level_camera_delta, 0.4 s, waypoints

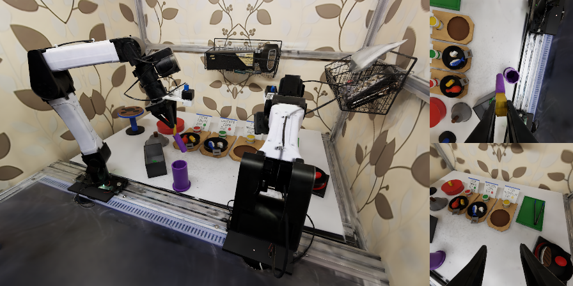R 170 304 608, -5 57 82, 100 3 4, 52. L -143 288 603, 35 94 -3, -20 4 -98, 18. Camera 533, 0 52 85, 100 0 0

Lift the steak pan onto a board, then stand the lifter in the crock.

R434484524540439501499 L526458561496528442482
